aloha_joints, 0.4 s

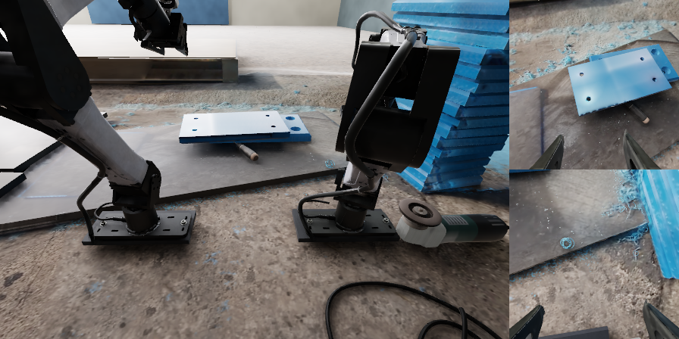R joints -27 45 46 -64 -5 -21, 173 -301 155, 46 -13 -88, -10 -99 9, 91. L joints -10 61 81 -61 1 0, 283 181 329, 74 -13 -65, -18 -98 0, 55. Camera -420 2 427, 84 -3 -54, -3 -100 2
[-0.175, 1.071, 1.413, -1.063, 0.010, 0.005, 0.60, -0.465, 0.784, 0.809, -1.120, -0.083, -0.360, 0.99]

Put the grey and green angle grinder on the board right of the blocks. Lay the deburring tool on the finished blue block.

[-0.512, 1.211, 1.364, -1.096, -0.398, -0.477, 0.61, -0.713, 0.701, 0.835, -1.211, -0.093, -0.336, 1.00]
